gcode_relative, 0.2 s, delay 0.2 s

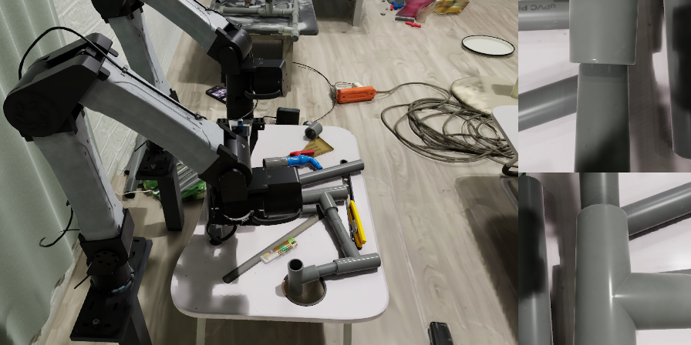R 217 -64 72, -3 66 -75, 100 3 -1, 33. L 207 89 73, 3 -36 -93, -100 -7 0, 27. Camera 275 -654 653, -3 77 -64, 100 4 0

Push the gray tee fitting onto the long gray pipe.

T1 G91 G1 X-0.8 Y-0.8 Z-0.3 A-0.3 B0.3 C0.0 S0.0
T2 G91 G1 X1.7 Y-1.3 Z2.3 A-0.2 B-0.3 C-0.1 S0.0
